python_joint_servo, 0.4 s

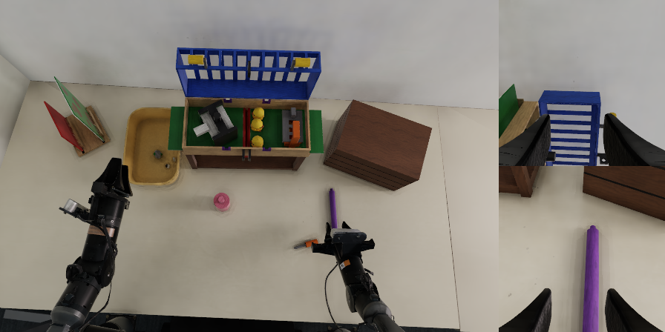R joints 1 88 -12 -7 -34 3, 303 -275 65, 77 8 -63, 11 -99 0, 40. L joints -7 70 -31 -7 -31 -84, 379 264 305, 100 -6 -5, 5 0 100, 37. Camera 195 -3 1002, 28 -2 -96, 5 -100 3
right.servo_j([0.012, 1.537, -0.211, -0.124, -0.590, 0.051])
right.gripper.move(0.040)
left.servo_j([-0.129, 1.226, -0.549, -0.117, -0.541, -1.461])
left.gripper.move(0.037)

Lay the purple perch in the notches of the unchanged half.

right.servo_j([-0.033, 1.584, -0.161, -0.130, -0.669, 0.051])
left.gripper.move(0.038)
